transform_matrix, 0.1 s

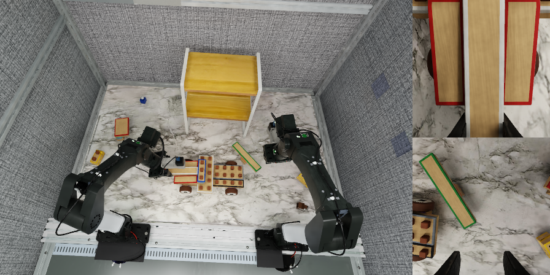R 287 -254 160, 24 5 -97, 17 -98 -1, 46. L 235 145 77, -1 -49 -87, -100 -1 1, 31. Camera -91 0 981, 48 0 -88, 4 -100 2
right matrix: 0.954 0.174 0.245 0.287 0.166 -0.985 0.051 -0.254 0.250 -0.008 -0.968 0.160; gripper: 0.046
left matrix: 0.012 -1.000 -0.006 0.235 -0.874 -0.007 -0.486 0.145 0.486 0.011 -0.874 0.077; gripper: 0.031

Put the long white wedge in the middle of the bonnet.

left matrix: 0.006 -1.000 0.009 0.236 -0.874 -0.009 -0.485 0.145 0.485 -0.005 -0.874 0.080; gripper: 0.000
